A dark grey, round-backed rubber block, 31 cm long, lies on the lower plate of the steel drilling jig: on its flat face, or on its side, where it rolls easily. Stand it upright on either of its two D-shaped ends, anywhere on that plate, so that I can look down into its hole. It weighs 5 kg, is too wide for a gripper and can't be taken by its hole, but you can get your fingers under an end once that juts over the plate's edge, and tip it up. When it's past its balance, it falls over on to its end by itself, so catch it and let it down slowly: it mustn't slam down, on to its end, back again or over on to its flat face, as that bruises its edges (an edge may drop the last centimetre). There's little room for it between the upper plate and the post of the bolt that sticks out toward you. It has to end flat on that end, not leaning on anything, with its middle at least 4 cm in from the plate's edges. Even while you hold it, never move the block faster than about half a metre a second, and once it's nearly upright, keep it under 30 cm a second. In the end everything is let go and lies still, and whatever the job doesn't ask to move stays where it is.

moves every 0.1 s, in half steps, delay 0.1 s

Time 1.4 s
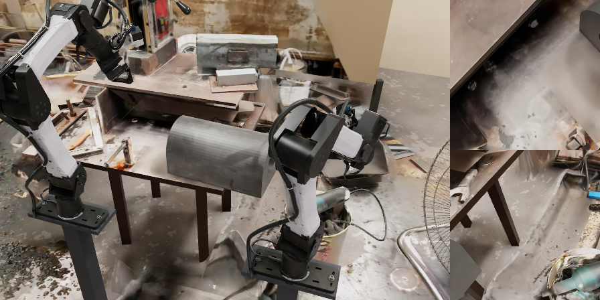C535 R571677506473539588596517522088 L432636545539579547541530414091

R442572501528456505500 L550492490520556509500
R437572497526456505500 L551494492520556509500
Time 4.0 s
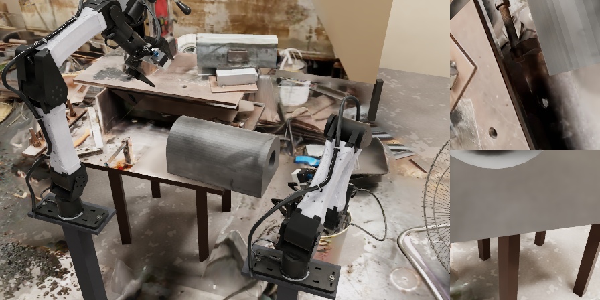C535 R544719505428510568568495573083 L460636543557579522441558444091

L516484491504512495500
L513484492502510494500
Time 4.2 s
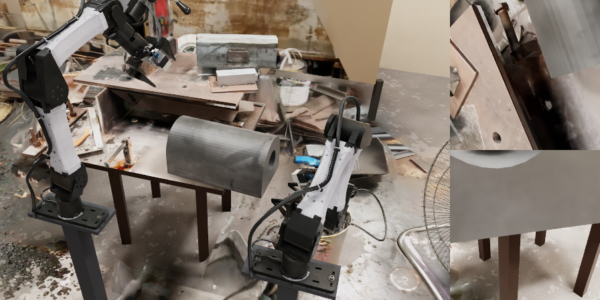C535 R544719505428510568568495573083 L461636543557579521439558446091

L513484492502508494500
L513486492500508494500
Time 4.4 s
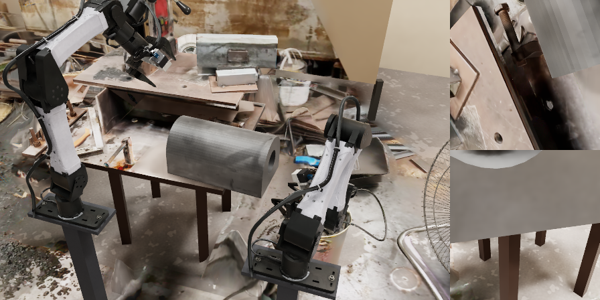C535 R544719505428510568568495573083 L461636543558579521439559447091

L511490493499506496500
L506494496
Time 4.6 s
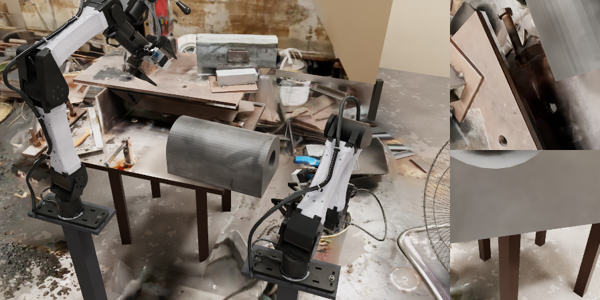C535 R544719505428510568568495573083 L462635542559578520439560448091

L503498497
hold
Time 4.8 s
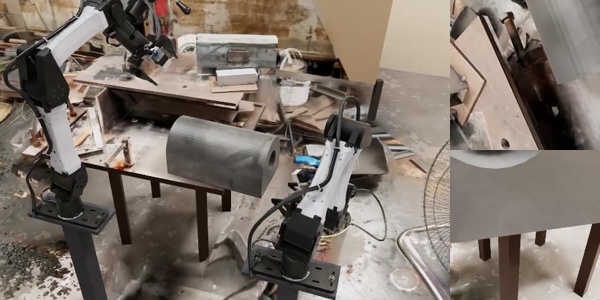C535 R544719505428510568568495573083 L462634542560578519439560448091

hold
hold
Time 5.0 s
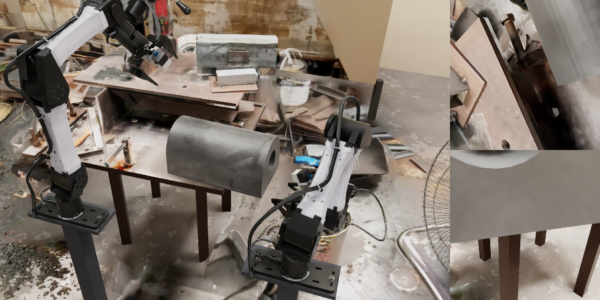C535 R544719505428510568568495573083 L463634542560578519439560448091

hold
R480498508500492500500
R462496517500486500500
R448496522500480500500
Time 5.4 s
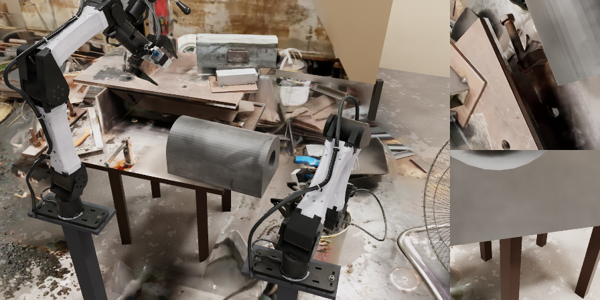C535 R541719505425510565565495576083 L463634542560578519439560448091

R445498525497480501500
R454500524497484501500
